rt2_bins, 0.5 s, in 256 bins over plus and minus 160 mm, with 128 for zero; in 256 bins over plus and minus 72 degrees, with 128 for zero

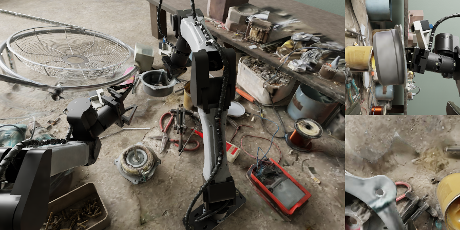R 429 -366 176, 24 19 -95, -2 -98 -20, 11. L 385 -183 211, 31 -95 0, 1 0 100, 89. Camera -117 3 702, 55 -38 -74, -57 -82 0

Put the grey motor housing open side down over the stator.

0 128 128 128 128 128 128 255 128 126 128 128 128 128 14
